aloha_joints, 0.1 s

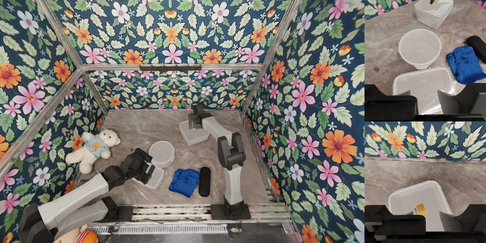R joints 18 121 97 -29 9 11, 496 -165 91, 61 4 -79, 6 -100 0, 74. L joints -43 56 36 -32 -5 -6, 180 149 95, 50 -36 -79, -58 -82 0, 74. Camera -115 -54 906, 63 -1 -77, -1 -100 0
[-0.749, 0.972, 0.623, -0.559, -0.082, -0.110, 1.00, 0.308, 2.107, 1.696, -0.514, 0.152, 0.196, 1.00]

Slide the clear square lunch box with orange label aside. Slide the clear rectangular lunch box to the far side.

[-0.536, 0.858, 0.533, -0.595, -0.015, 0.039, 1.00, 0.218, 2.133, 1.640, -0.466, 0.134, 0.127, 1.00]
